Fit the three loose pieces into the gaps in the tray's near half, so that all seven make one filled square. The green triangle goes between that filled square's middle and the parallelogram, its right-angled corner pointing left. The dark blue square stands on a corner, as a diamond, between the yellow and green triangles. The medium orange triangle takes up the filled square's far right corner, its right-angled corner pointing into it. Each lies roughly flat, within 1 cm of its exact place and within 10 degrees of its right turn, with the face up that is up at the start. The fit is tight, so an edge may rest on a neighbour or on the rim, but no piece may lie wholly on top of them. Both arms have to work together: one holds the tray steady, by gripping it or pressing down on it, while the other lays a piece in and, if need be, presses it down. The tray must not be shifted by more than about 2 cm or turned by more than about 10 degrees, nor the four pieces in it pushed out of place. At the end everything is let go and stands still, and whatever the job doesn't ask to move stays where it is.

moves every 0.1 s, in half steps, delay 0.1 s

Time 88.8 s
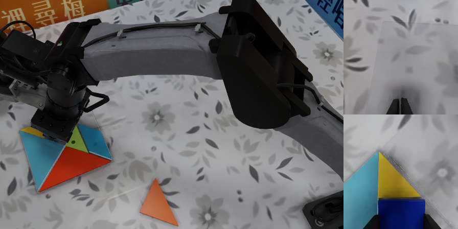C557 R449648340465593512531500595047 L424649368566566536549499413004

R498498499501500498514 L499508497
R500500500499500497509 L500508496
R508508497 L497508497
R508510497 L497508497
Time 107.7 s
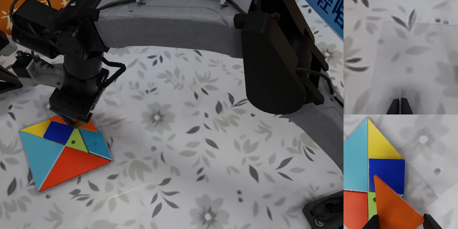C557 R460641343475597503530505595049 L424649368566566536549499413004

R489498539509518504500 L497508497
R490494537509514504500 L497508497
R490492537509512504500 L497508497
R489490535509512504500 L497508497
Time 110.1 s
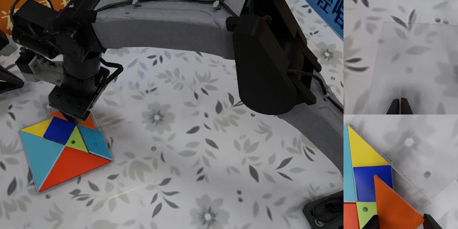C557 R460643347476597506536503593049 L424649368566566536549499413004

R495492511 L498508495
R494492508 L497508497
R492492508 L498508495
R492492508 L497508497
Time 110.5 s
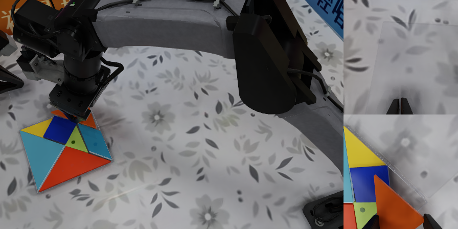C557 R460643347476597507537502593049 L424649368566566536549499413004

R492492508 L498508495
R492500508501500503500 L498508495
R494506508 L498508495
R494514508500500500500 L497508497
R494518508 L497508497
R494516508501500498500 L498508495
R495514507 L497508497
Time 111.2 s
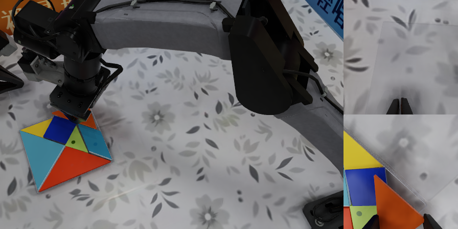C557 R460645348477597507537502593049 L424649368566566536549499413004

R495508507501498498500 L498508495
R498508505 L498508495
R498508504 L498508495
R506510501 L498508495
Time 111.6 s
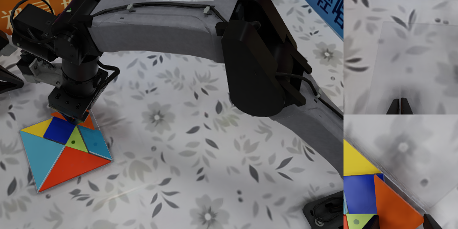C557 R459647348477597507537502593049 L424649368566566536549499413004

R505508502 L498508495
R505508502 L498508495
R506508501 L497508497
R505508502 L498508495
R505508502 L497508497
R506508501 L497508497
R505508502 L497508497
R505508502 L498508495
R505508502 L498508495
R505508502 L498508495
R505508502 L498508495
R504508500 L498508495
R504508500 L497508497
R504508500 L498508495
R504508500 L497508497
R504508500 L498508495
R504508500 L498508495
R504508500 L497508497
R504508500 L497508497
R504508500 L498508495
R504508500 L498508495
R504508500 L498508495
R504508500 L498508495
R504508500 L497508497
R504508500 L498508495
R504508500 L498508495
R504506500 L497508497
R503506499 L498508495
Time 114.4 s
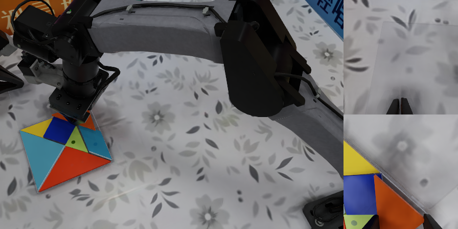C557 R459647348478597507537502593049 L424649369566566536549499413004

R502504501 L498508495
R502504501 L498508495
R503504499 L497508497
R503504499499498497500 L498508495
R503502499 L498508495
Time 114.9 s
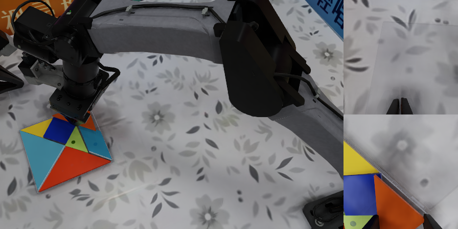C557 R459648348478597507537502593049 L424649369566566536549499413004

L498508495
L497508497
R503496499 L498508495
R503496499 L498508495
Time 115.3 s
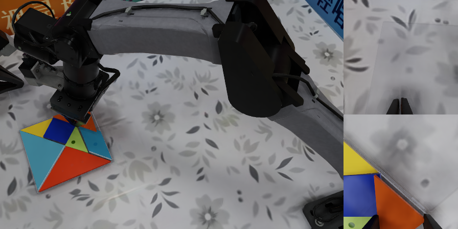C557 R459648348478597507537502593049 L424649369566566536549499413004

R500496500 L497508497
L498508495
R500496500 L498508495
R500496500 L498508495
R500496500 L498508495
R500496500 L498508495
R500496500 L498508495
R500496500 L497508497
R500496500 L498508495
R500496500 L498508495
R500496500 L498508495
R500496500 L498508495
R500496500 L497508497
R500496500 L497508497
R500496500 L497508497
R500496500 L498508495
R500496500 L497508497
R500496500 L497508497
R498496499 L498508495
R498496499 L498508495
R496498498 L498508495
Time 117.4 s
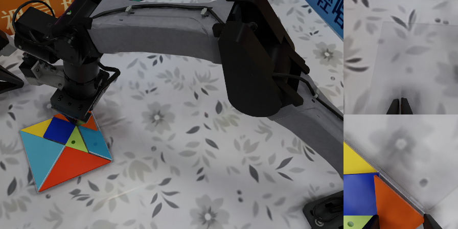C557 R459648349478597507536502593049 L424649369566566536549499413004

L497508497
L498508495
R498498495 L498508495
R499498493 L497508497
R499498493 L498508495
R499498493 L498508495
R499498493 L497508497
R499498493 L498508495
R500498491 L498508495
R499498493 L498508495
R501500494 L497508497
R501500494 L498508495
R501498492 L498508495
R501500492 L498508495
R501500492 L498508495
R501500492 L497508497
R501500492 L497508497
R501500492 L497508497
R501500492 L497508497
R501500492 L497508497
R501500492 L498508495
R501500492 L498508495
R501500492 L498508495
R501500492 L497508497
R502500495 L497508497
R502500495 L498508495
R502500495 L497508497
R502500495 L498508495
R504500495 L498508495
R502500495 L498508495
R501498494 L498508495
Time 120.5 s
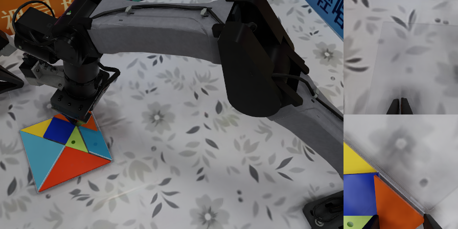C557 R460648349479598506536502593049 L424649369566566536549499413004

R501498494 L498508495
R501498494 L498508495
R501498494 L497508497
R501498494 L498508495
R501498494 L498508495
R501498494 L497508497
R501498494 L498508495
R501498494 L498508495
R500498496 L498508495
R500496496 L497508497
R500496496 L497508497
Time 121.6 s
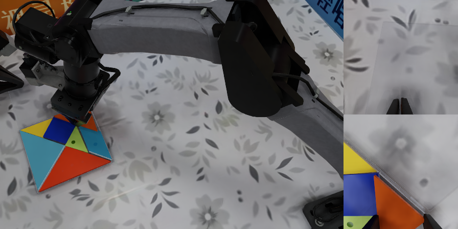C557 R460648349479597506537502593049 L424649369566566536549499413004

R500496496 L497508497
R500496496 L498508495
R500496496 L498508495
R500496496 L498508495
R500496496 L498508495
R500496496 L498508495
R500496496 L497508497
R499496497 L498508495
R499496497 L498508495
R499496497 L498508495
R499496497 L497508497
R499496497 L498508495
R499496497 L498508495
R498496499 L497508497
